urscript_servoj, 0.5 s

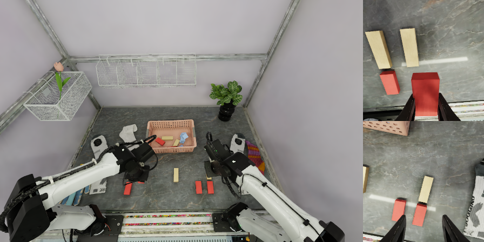R joints 30 60 50 -60 7 17, 203 -210 131, 34 6 -94, 20 -98 1, 50. L joints -45 83 58 -62 -1 -40, 177 128 88, 4 -2 -100, -10 -100 2, 29. Camera -50 -63 790, 64 -1 -77, -2 -100 0
servoj([0.5315, 1.0546, 0.8684, -1.0409, 0.1239, 0.3014]) # right
rq_move(120) # right
servoj([-0.7940, 1.4482, 1.0199, -1.0869, -0.0148, -0.6955]) # left
rq_move(177) # left

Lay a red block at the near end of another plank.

servoj([0.5275, 1.0557, 0.8718, -1.0125, 0.1149, 0.2899]) # right
servoj([-0.8353, 1.3601, 0.8351, -0.9888, -0.0386, -0.8068]) # left
rq_move(255) # left
